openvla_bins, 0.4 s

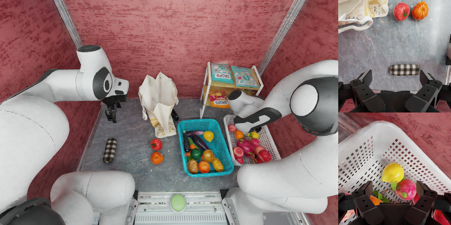R 513 99 913, 58 57 58, 49 33 -81, 77. L -251 7 706, -1 63 78, 3 78 -63, 85. Camera 870, 1 -64 -77

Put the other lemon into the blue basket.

129 129 130 128 128 128 228 128 128 128 128 128 128 255
